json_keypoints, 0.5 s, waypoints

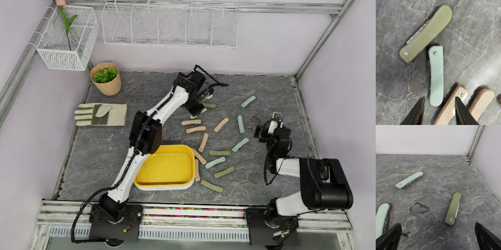R 378 -336 91, 90 -19 -38, -17 -98 8, 94. L 469 -1 53, 17 -24 -96, -80 -60 1, 39. Camera -96 43 936, 48 -1 -88, 2 -100 2
{"right": {"points": [269.5, -313.4, 137.3, 387.5, -279.7, 86.5, 368.6, -391.5, 95.9]}, "left": {"points": [448.3, 27.7, 168.2, 445.3, -18.5, 53.7, 492.0, 16.9, 53.2]}}

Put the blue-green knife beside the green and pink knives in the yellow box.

{"right": {"points": [269.4, -313.3, 137.3, 387.5, -279.7, 86.6, 368.6, -391.5, 96.1]}, "left": {"points": [462.2, 20.1, 126.9, 459.6, -26.4, 12.5, 506.0, 9.8, 11.9]}}
